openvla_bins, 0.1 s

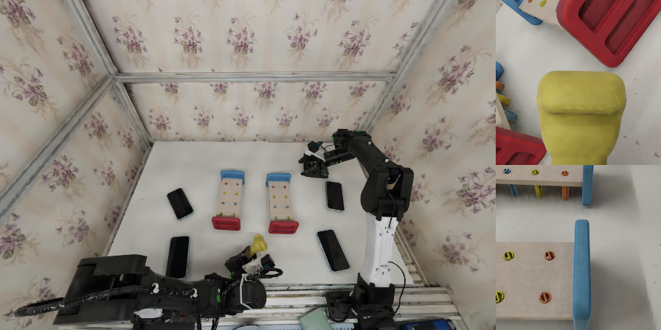R 225 10 831, -85 32 41, 1 -78 63, 60. L 10 293 680, 33 -37 87, 57 81 13, 28. Camera 793, 1 -63 -77

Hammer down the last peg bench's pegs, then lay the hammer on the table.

128 128 128 128 128 128 165 129 130 135 128 132 132 0
